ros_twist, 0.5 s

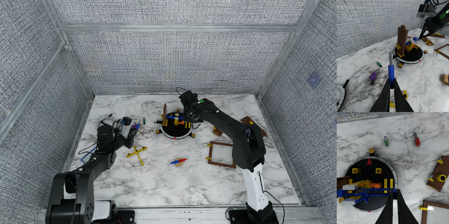R 467 -75 113, 49 -7 -87, -12 -99 1, 8. L 368 222 140, 76 -53 -37, -58 -82 -1, 10. Camera -119 60 885, 63 0 -78, -1 -100 0

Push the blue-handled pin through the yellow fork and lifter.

right_twist: {linear: {x: -0.001, y: -0.001, z: 0.000}, angular: {x: 0.00, y: 0.00, z: 0.00}}
right_gripper: {position: 0.000}
left_twist: {linear: {x: 0.000, y: 0.000, z: 0.000}, angular: {x: 0.00, y: 0.00, z: 0.00}}
left_gripper: {position: 0.000}
